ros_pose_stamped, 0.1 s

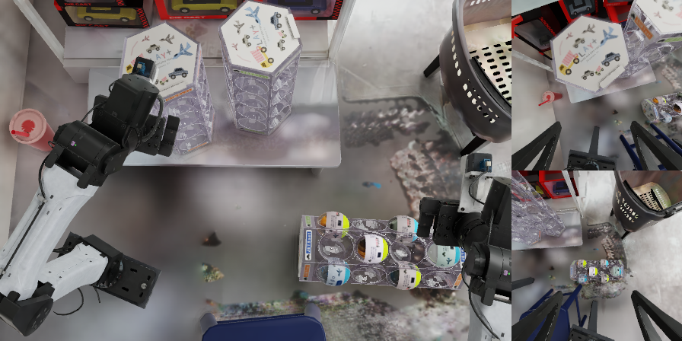R 323 -244 575, 45 19 -87, 31 -95 -4, 95. L 273 301 559, 50 13 -86, 12 -99 -8, 95. Camera 49 -3 1544, 21 9 -97, 38 -92 0
right_pose: {position: {x: 0.3230, y: -0.2439, z: 0.5749}, orientation: {x: -0.955, y: -0.149, z: -0.247, w: 0.060}}
right_gripper: {position: 0.0946}
left_pose: {position: {x: 0.2729, y: 0.3012, z: 0.5591}, orientation: {x: -0.963, y: -0.047, z: -0.260, w: 0.053}}
left_gripper: {position: 0.0946}

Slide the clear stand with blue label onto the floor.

right_pose: {position: {x: 0.3661, y: -0.1669, z: 0.5651}, orientation: {x: -0.921, y: -0.214, z: -0.303, w: 0.116}}
left_pose: {position: {x: 0.2884, y: 0.2838, z: 0.5429}, orientation: {x: -0.919, y: -0.166, z: -0.343, w: 0.102}}
